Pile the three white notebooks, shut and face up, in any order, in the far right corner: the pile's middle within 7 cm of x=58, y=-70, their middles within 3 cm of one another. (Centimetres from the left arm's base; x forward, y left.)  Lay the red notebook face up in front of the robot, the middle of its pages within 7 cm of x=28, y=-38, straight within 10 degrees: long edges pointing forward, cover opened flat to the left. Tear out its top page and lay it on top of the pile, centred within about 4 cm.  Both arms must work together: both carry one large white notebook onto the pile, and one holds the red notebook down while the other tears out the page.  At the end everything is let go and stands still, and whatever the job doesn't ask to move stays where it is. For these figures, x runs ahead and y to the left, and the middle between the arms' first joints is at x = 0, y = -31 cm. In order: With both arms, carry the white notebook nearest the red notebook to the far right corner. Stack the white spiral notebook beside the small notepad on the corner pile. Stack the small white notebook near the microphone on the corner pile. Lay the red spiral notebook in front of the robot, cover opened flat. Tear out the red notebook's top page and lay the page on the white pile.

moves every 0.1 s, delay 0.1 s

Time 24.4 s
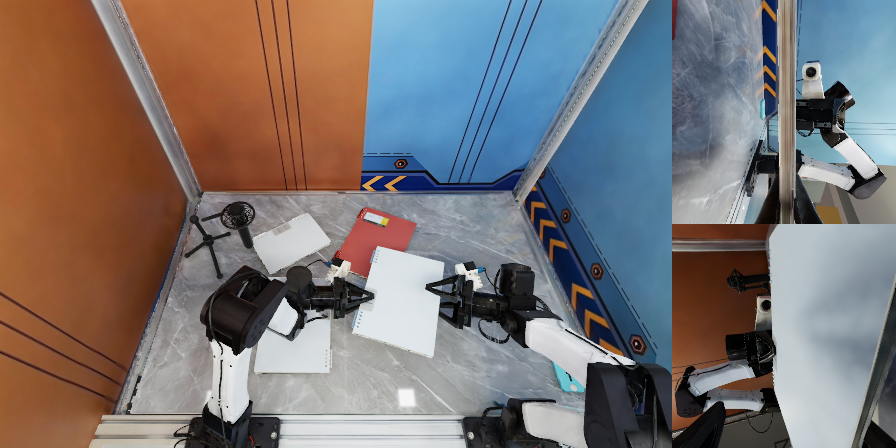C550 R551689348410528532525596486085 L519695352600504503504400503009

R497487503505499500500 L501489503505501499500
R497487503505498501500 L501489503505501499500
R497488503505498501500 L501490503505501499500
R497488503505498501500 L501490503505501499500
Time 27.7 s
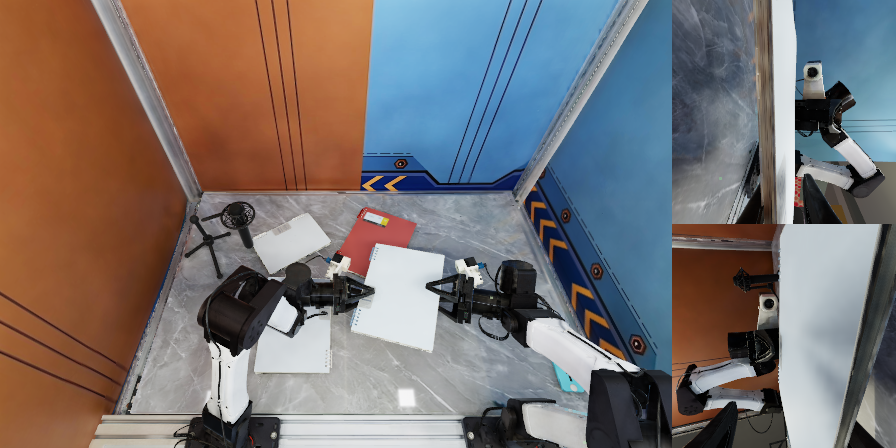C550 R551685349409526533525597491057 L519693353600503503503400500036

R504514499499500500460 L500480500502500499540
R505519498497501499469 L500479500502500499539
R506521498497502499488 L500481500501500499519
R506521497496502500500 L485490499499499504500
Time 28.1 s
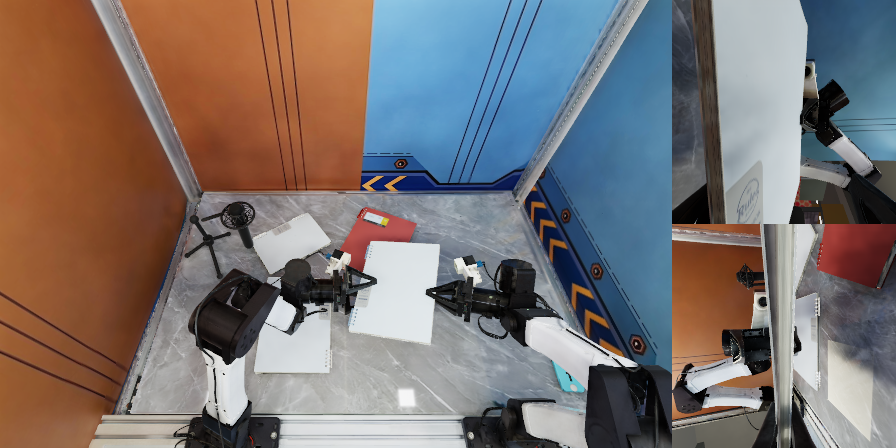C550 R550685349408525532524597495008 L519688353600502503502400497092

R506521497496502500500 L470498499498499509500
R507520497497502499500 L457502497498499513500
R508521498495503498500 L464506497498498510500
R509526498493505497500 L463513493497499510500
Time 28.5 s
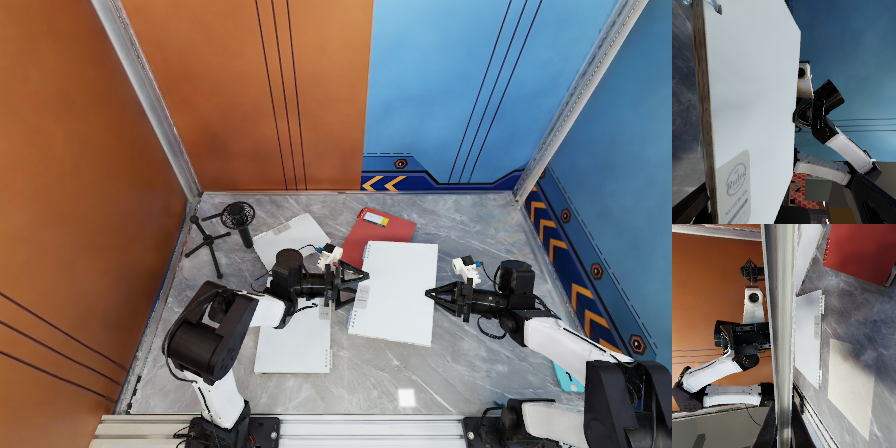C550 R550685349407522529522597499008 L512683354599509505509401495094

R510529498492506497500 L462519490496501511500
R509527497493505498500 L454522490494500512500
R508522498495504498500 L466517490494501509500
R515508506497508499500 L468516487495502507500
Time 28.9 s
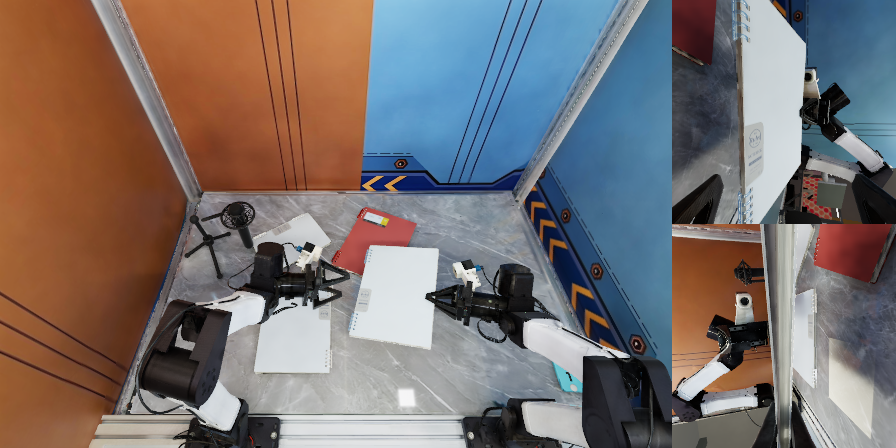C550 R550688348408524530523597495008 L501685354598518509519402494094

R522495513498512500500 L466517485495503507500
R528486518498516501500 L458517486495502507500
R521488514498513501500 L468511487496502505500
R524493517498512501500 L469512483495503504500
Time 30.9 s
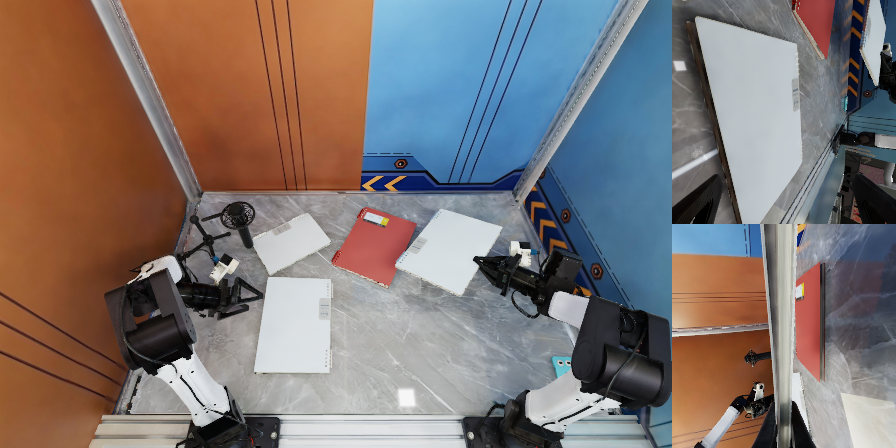C550 R588690377429524566518597484008 L442701351583554515555417491094

R533512527496511497500 L508518484490501496500
R538514533494513496500 L514524486490501495500
R541517534491515496500 L515527487490500494500
R541520533489516496500 L513525489491499495500
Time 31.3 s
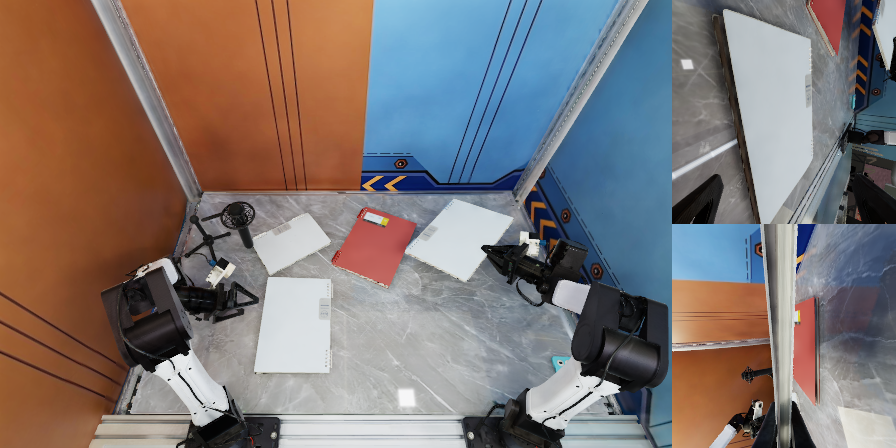C550 R595690385434525570520597485008 L441704350582555514557418491094

R540521533488516496500 L512522490491498495500
R540522533487517496500 L511518491491497495500
R541523533486517496500 L511517491490497494500
R541523532486517497500 L511516490490497494500
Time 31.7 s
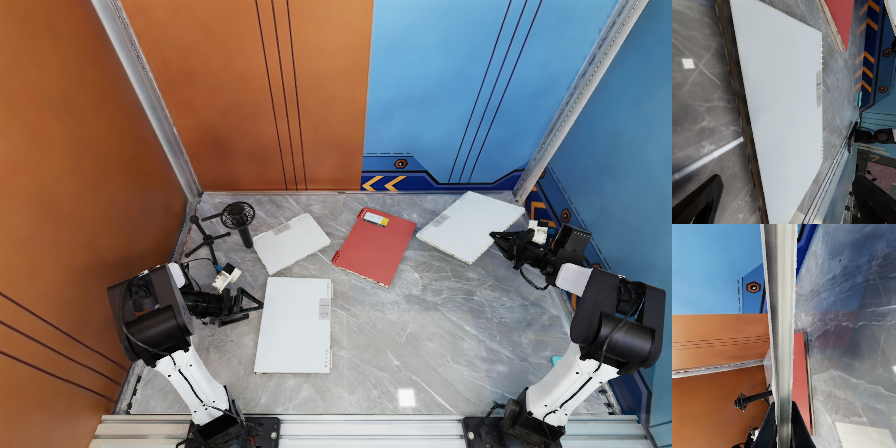C550 R604690397443532576524595478008 L443710350582556512557419489094

R529534524488514498500 L511515490490497494500
R517545516490510500500 L512514489490497494500
R510542506492508501500 L511510490490497493500
R508537503494506500500 L511508489490497493500
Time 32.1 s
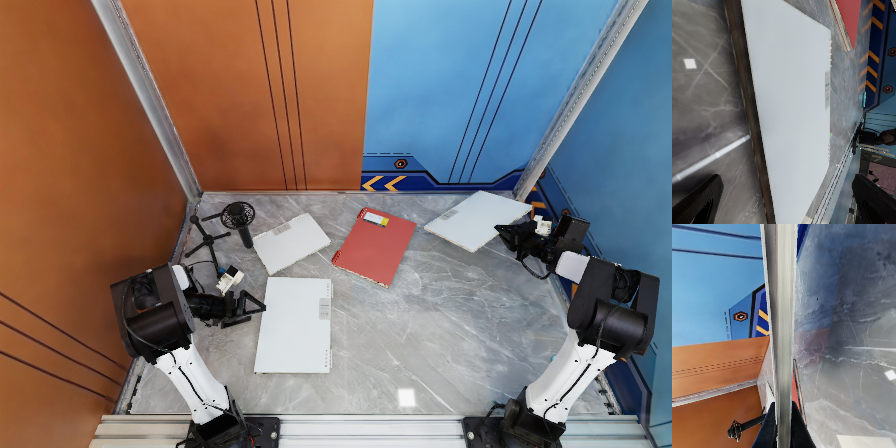C550 R612694406452539579524592469008 L444714350582557512558419489094

R508527501498505499500 L512508489490497494500
R509520500499504499500 L515507488490498494500
R509520498498504499500 L517505488490498494500
R508519497497504500500 L519505487490498495500
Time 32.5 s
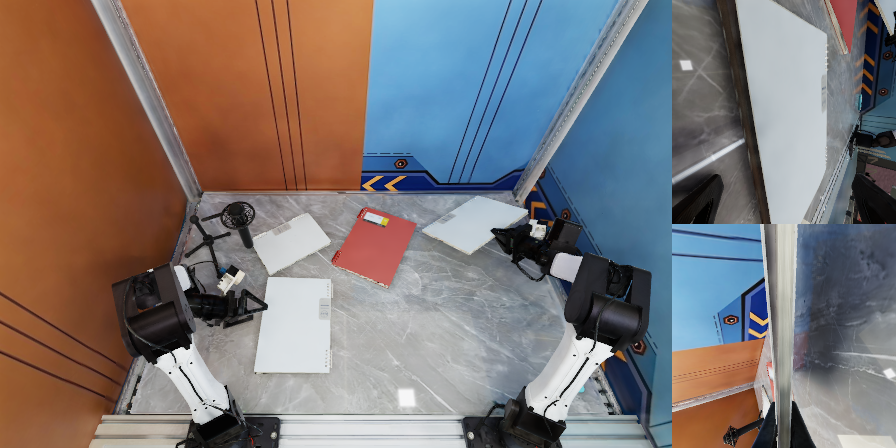C550 R612701407453540579523591467008 L445714350583555514556418490094

R508518497497504500500 L521505487490498496500
R508518497497504500500 L521505487490498497500
R508518496497504500500 L518505487490498497500
R507518496497504500500 L515505488490498497500
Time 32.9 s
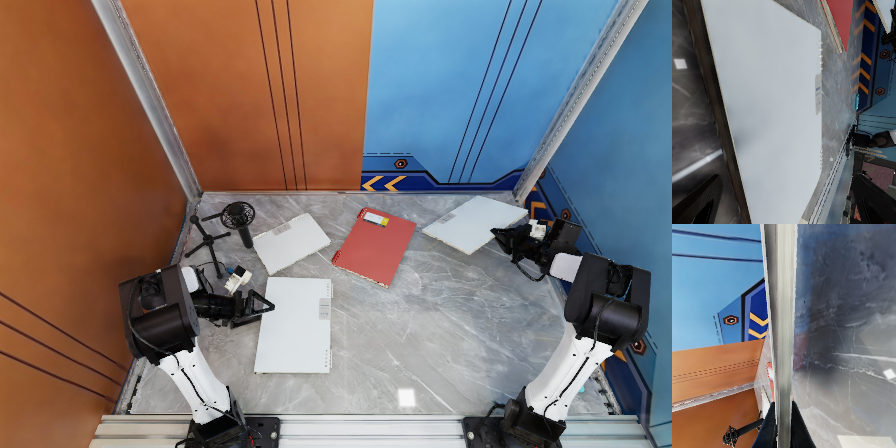C550 R612701408453540579523592467008 L450713350583554513555417490094

R507518496497504500500 L511505488490497497500
R507519496496504500500 L512505488491498497500
R507519496496504500500 L513505488491498497500
R508518496496504500500 L512505487491498497500
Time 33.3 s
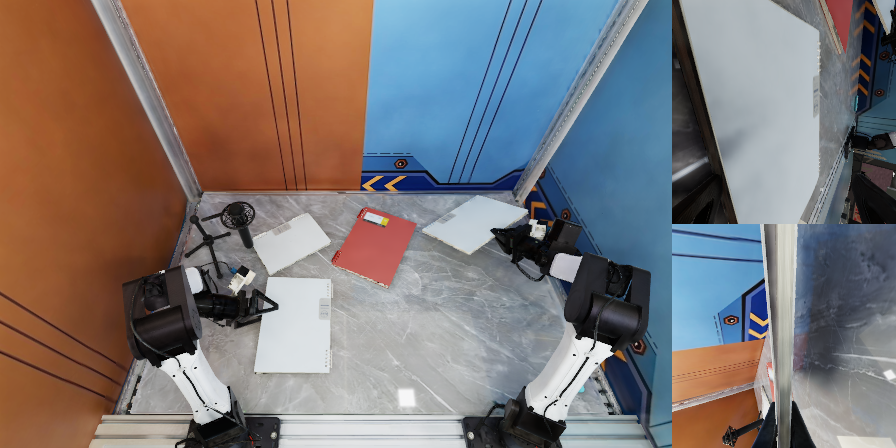C550 R612701408453540579524592468008 L452713350584553513555417491094

R508518496496504500500 L508504487491498497500
R507518496496504500500 L505504487490498497500
R507519496496504500500 L504504487490498497500
R508518496496504500500 L504504487490498497500
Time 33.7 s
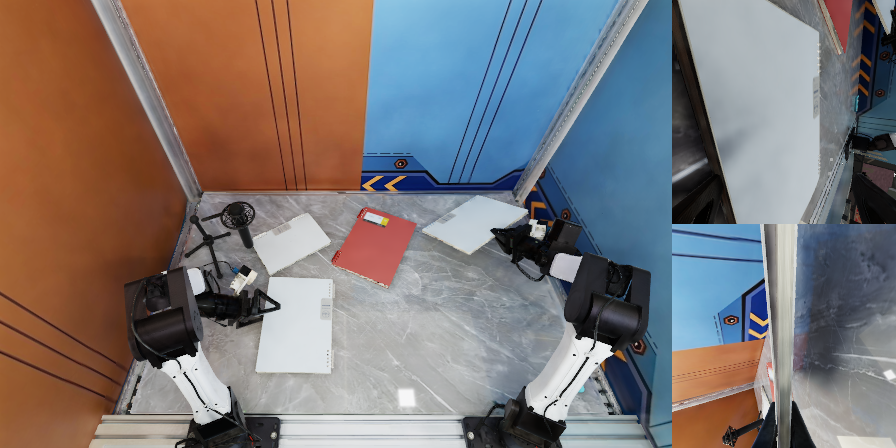C550 R612701408453540579524592468008 L453714350583554513555417490094

R508518496496504500500 L504504487490498497500
R508519496496504500500 L504504487490498497500
R507518496496504500500 L504504487490498497500
R507518496496504500500 L504504487491499497500
R508519496496504500500 L504504487491499497500
R508518496496504500500 L503504488492499498500
R507518496496504500500 L503504490493500499500
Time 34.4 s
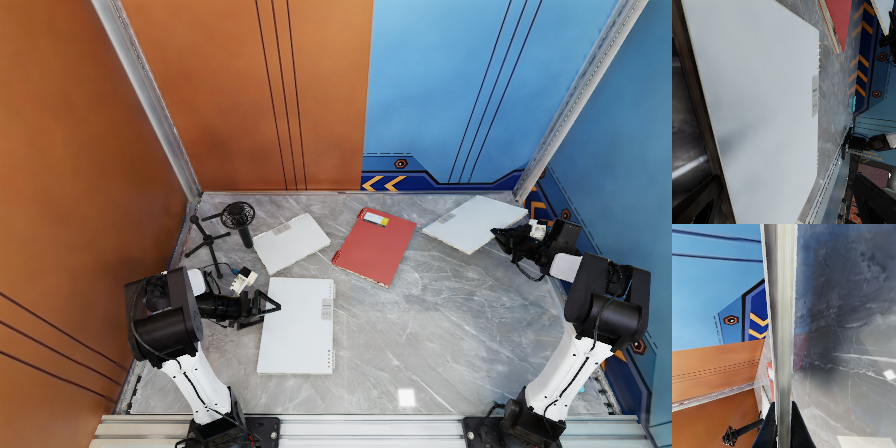C550 R612701408453540579524592468008 L454713350584553513554416492094

R507518496496504500500 L503504491493500499500
R508518496496504500500 L502504491494500499500
R508518496496504500500 L502504491494500499500
R507519496496504500500 L502504491494500499500
R508518496496504500500 L502504491494500499500
R507518496496504500500 L502504491494500499500
R507518496496504500500 L502504491494500499500
R508518496496504500500 L502504491494500499500
R508518496496504500500 L501504492494500499500
R507518496496504500500 L501504494495500500500
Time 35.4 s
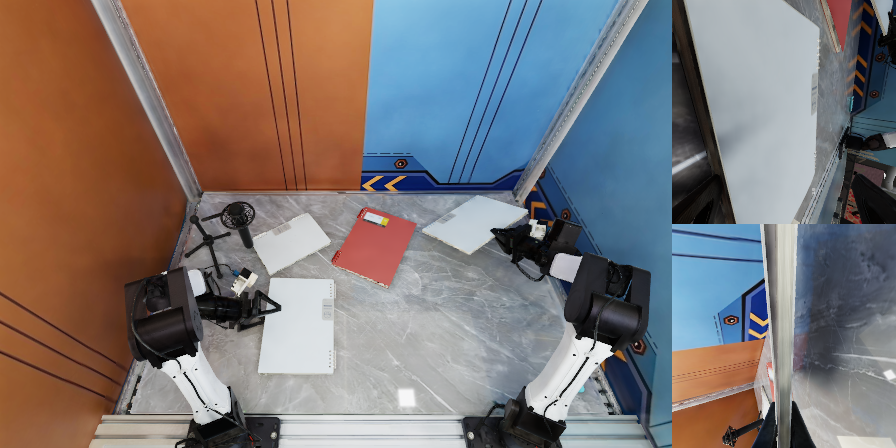C550 R612701408453540579524592468008 L454713349585552512553415495094

R508518496496504500500 L501504495496500500500
R508519496496504500500 L500504496
R508518496496504500500 L500504496
R507518496496504500500 L500504496
R508518496496504500500 L501504496
R508519496496504500500 L500504496
R507518496496504500500 L500504496
R507518496496504500500 L500504496
R508518496496504500500 L501504496
R508518496496504500500 L501504496
R507522497495504500540 L506489496498501493460
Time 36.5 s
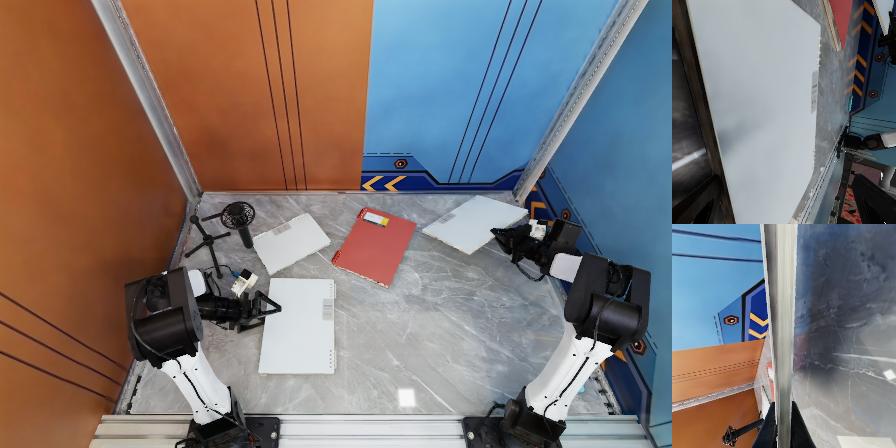C550 R612701408453540579524592468008 L454713348585552511553415496094

R507526497493504499540 L512475496498501485460
R506527497492504499540 L512472499499500484460
R506530497491503498540 L509473507503499485460
R505533498489503497540 L506477511506498488460
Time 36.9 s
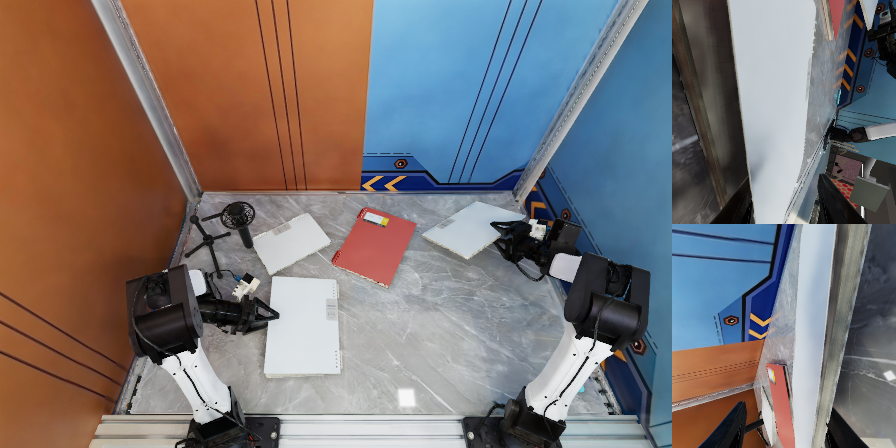C550 R612701408454540579524592468054 L456712344588547506547412502046

R505536498488503497520 L504482512507498490474
R505539497487503497505 L503484512507498492492
R505540496486503497500 L502488511505498495500
R506540495486503496500 L501490511504499497500
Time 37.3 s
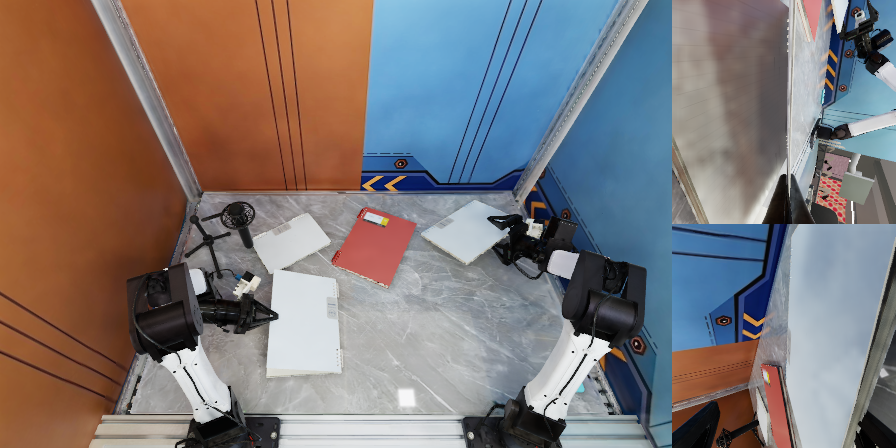C550 R611703409454544577526590465093 L458707344592538507538407501002

R505539495486503496500 L500488511504499497500
R505539494486503496500 L501486511504499498499
R508537489488503497500 L508474506504499497499
R512534483489503498500 L516463502504499496499
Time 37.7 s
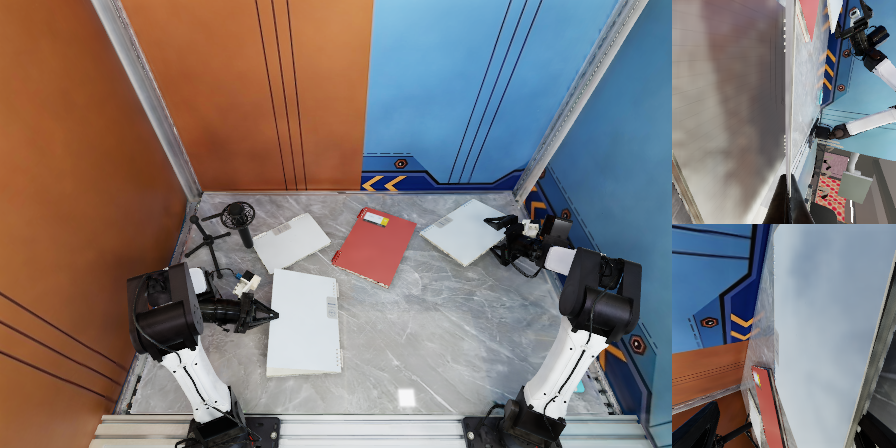C550 R611707411454549574529587461093 L459707345592537507538407501002

R514531480490503498500 L518457500504499495499
R517530475490504499500 L526454498504500492499
R519528469490504500500 L532455499503500487499
R519526468491504500500 L533459501503500485499
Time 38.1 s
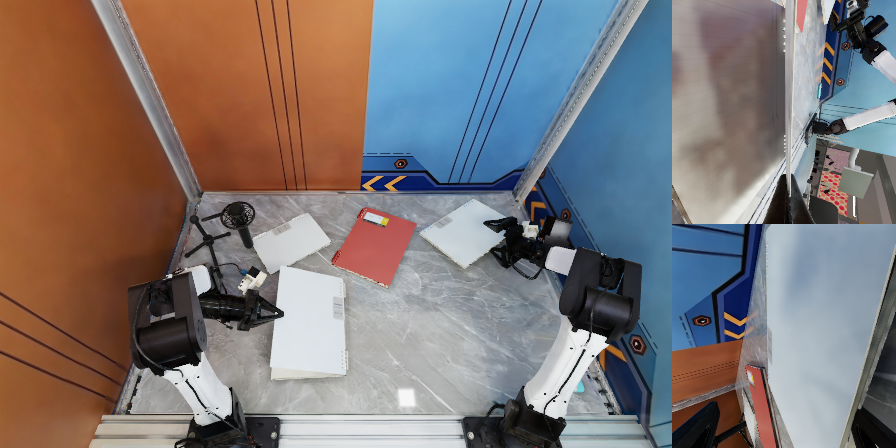C550 R611709410454551573531586460093 L463701343592539504539408499002

R518515466492503500500 L536457503503499482499
R516504464493502500500 L538456505503499481499
R515500465493502501500 L537457505504499481499
R499499462493499502500 L525464509504497484499
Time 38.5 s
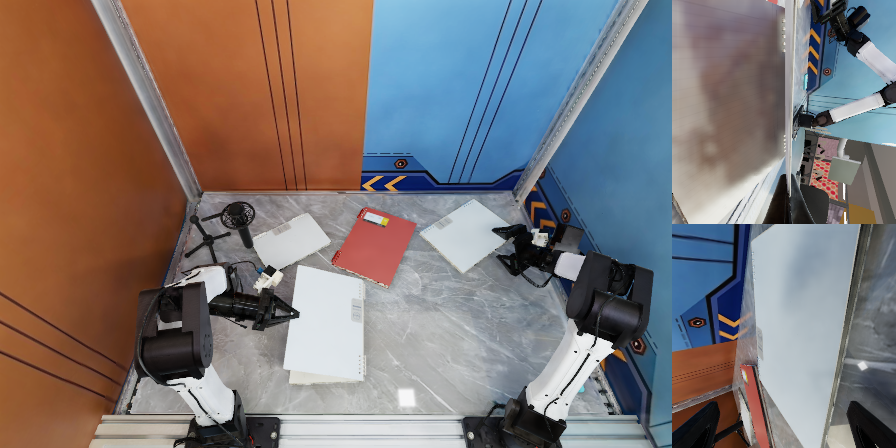C550 R617710404456552573531585458093 L473695340595533498533405498002

R483504458492496503500 L512472512504495487499
R469506454491493504500 L505478513504495490499
R476510463491494504500 L503479511506496491499
R474508465492494504500 L501486510506497495499
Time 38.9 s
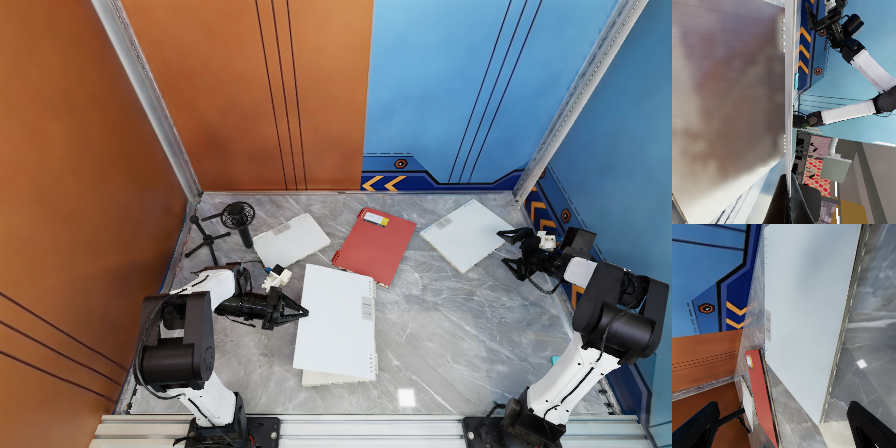C550 R614703395453551572533586461093 L479692339596528497528404500002

R472508463492494504500 L500493509507497499499
R466506457491492504500 L498499508507498503499
R474507465492494503500 L498497508507498502499
R474507466492494503500 L499493509507498500499
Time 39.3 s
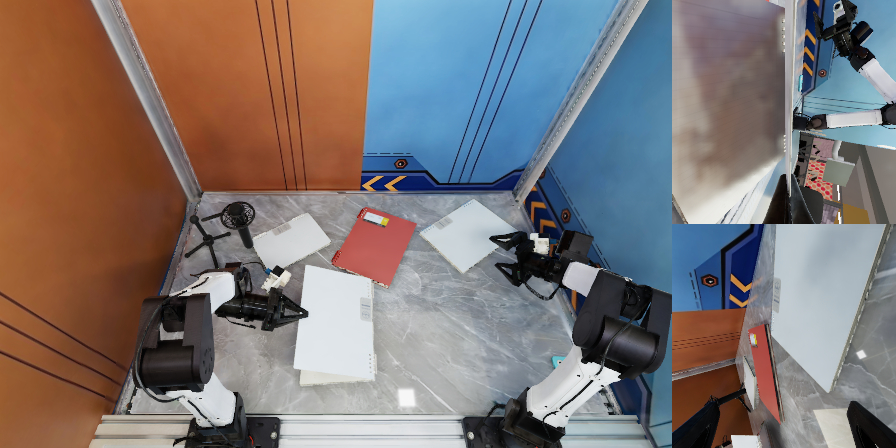C550 R606699388447550569536587465093 L478694340595531498531405500002

R471511463491494504500 L501489508506498498499
R464512458490492505500 L501486508506499496499
R460511458491491505500 L502485508506499496499
R460512459492490505500 L502484508507499495499
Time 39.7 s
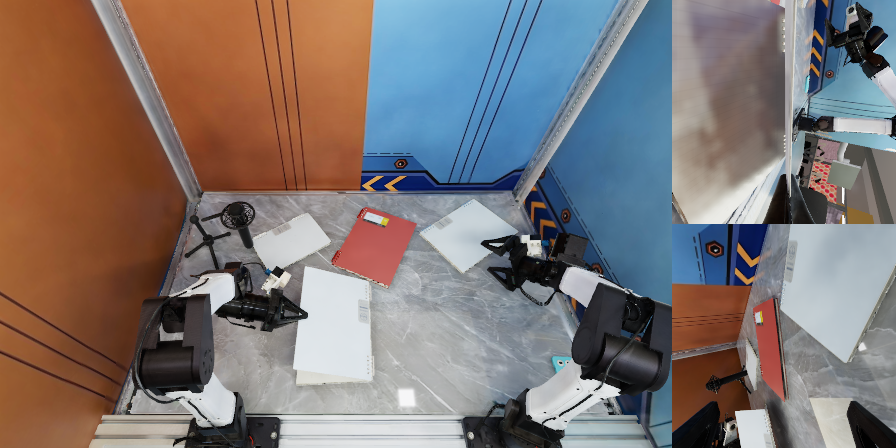C550 R598696383441549565537587468093 L478696340594534498534406500002

R460515460492490504500 L502484508506499495499
R460517461491490504500 L502484508507499495499
R460517462492490504500 L502484508507499495499
R460517462492490504500 L502484508506499495499
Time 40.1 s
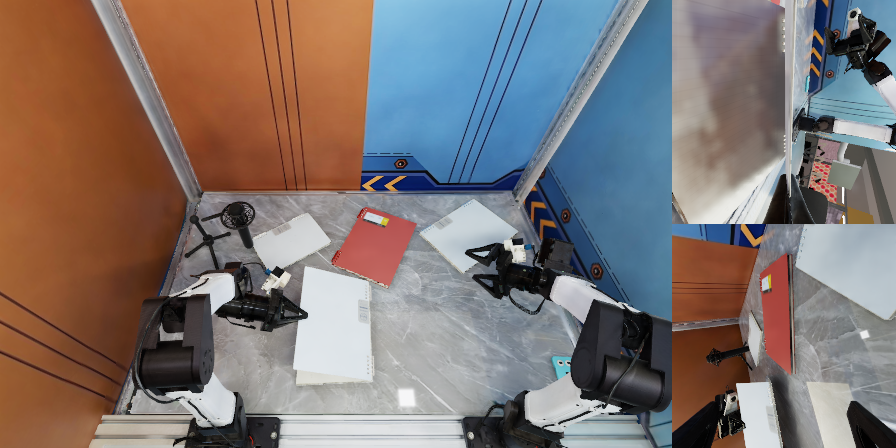C550 R583694374431546556539589475093 L478696340594534498534406500002

R474517470492494503500 L502484508507499495499
R475516472492494503500 L502484508506499495499
R473515473493494502500 L502484508506499495499
R464516468493492503500 L502484508506499495499
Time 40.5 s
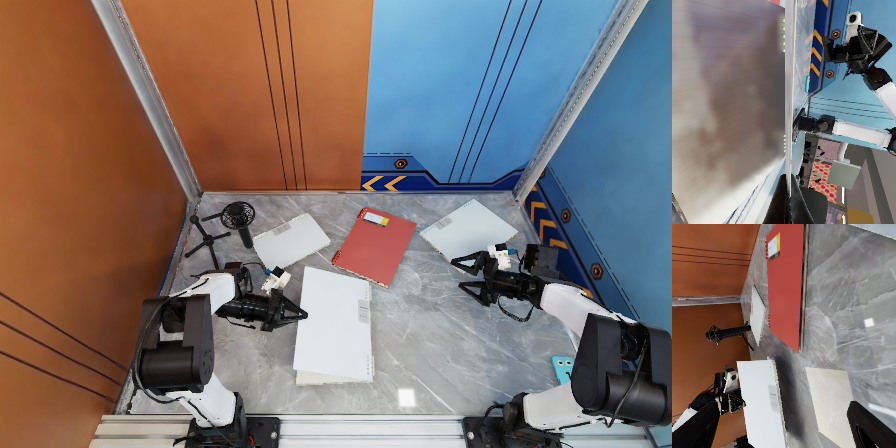C550 R572694367425544549540590480093 L478696340594534498534406500002

R474516473492495502500 L502484508506499495499
R477515475492495502500 L502484508506499495499
R476515475492495502500 L502484508506499495499
R467516470492493502500 L502485508506499495499
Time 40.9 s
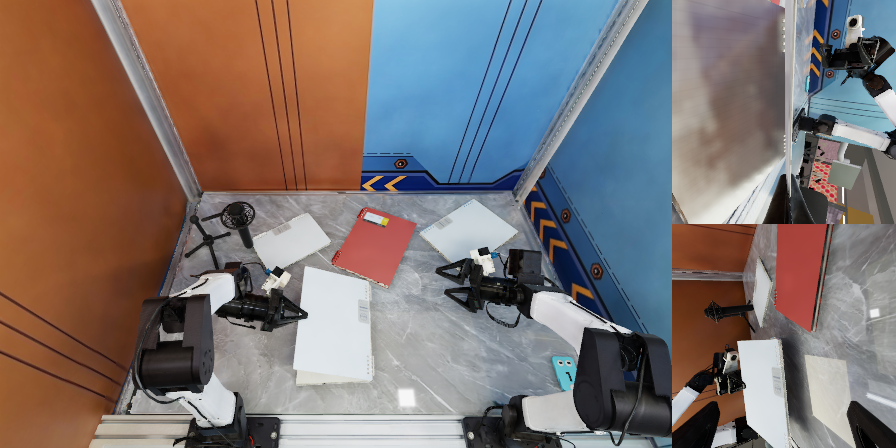C550 R562693361419542541540590486093 L478696340594534498534406500002

R477516474492496502500 L502486507505499496499
R479515477492496502500 L501490505504499496499
R477515477493496501500 L501493504503499497499
R469516473493494501500 L501494504503499497499
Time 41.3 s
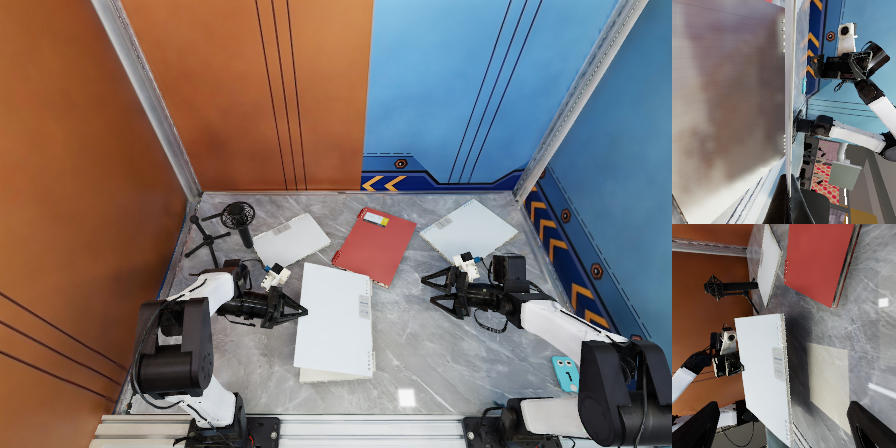C550 R551693355414540532539592491093 L478693341594533500533406498002

R478516478493496500500 L501494503503500497499
R481515482493498499500 L501495503503500497499
R479516482493498499500 L501495503503500497499
R474517477493496499500 L501495503503500497499
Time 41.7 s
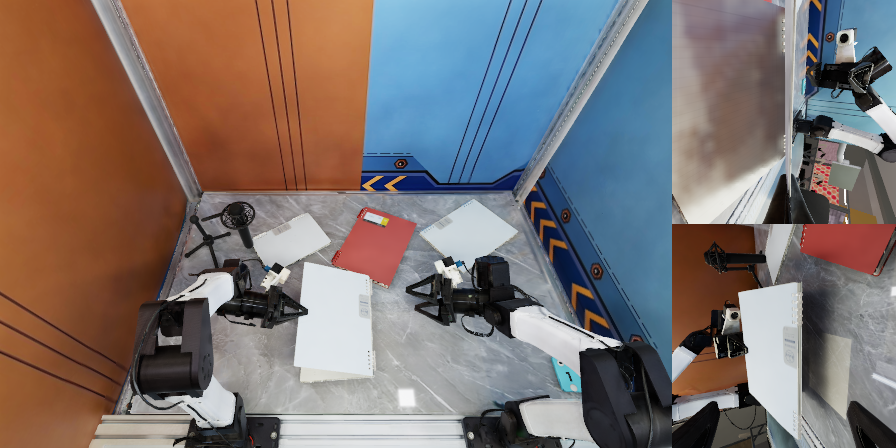C550 R540692348410536522537593496093 L478693341595533500533406498002

R482519482493499498500 L501495503503500497499
R488518489494501497500 L501495503503500497499
R491518492494502496500 L501495503503500497499
R491520491494502496500 L501496503503500498499
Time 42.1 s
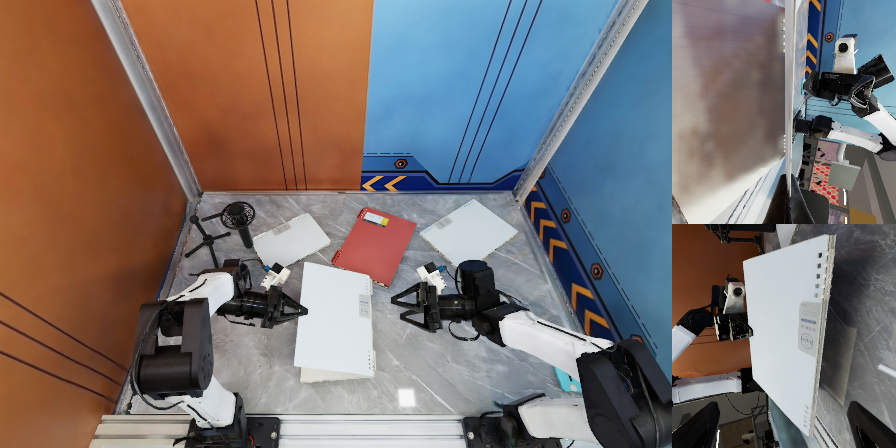C550 R532691342407534514534594499093 L478693341595532500532405498002

R493522493494503495500 L500497503503500499499
R497523495493504495500 L500498503
R499524496493504495500 L500498503
R501526497492505494500 L500498503
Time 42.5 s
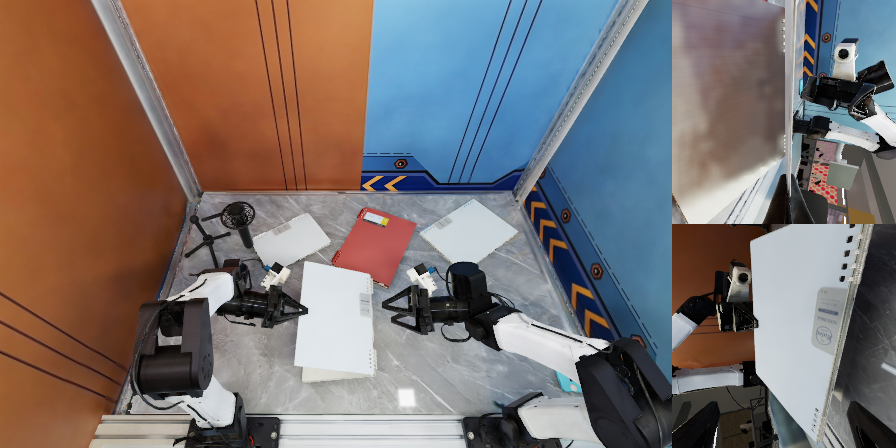C550 R526689339406532509532595503093 L478692341595531500531405498002

R501527497492505494500 L500499502
R501527497492504494500 L500499503
R501527497492504494500 L500499502
R504527498492505493500 L500499502
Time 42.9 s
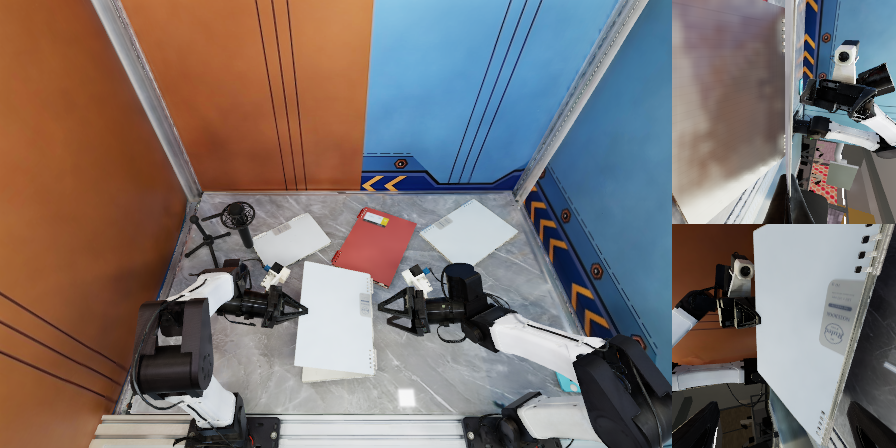C550 R523689337405531507531595504093 L478692341595531500531405498002

R506525500493506493500 L500499502
R508525501493507493500 L500499502
R509525502493507494500 L500499502
R509525501493506494500 L500499502
